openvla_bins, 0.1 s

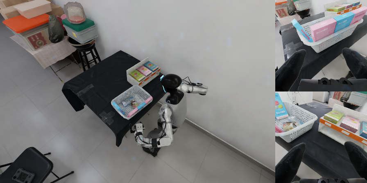R 262 -78 1335, -90 -2 43, 23 -87 44, 78. L -16 264 1105, -24 -57 78, 97 -7 25, 78. Camera 1172, 0 -62 -78

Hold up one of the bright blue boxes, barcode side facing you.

127 128 127 127 127 128 255 128 128 128 128 128 128 255
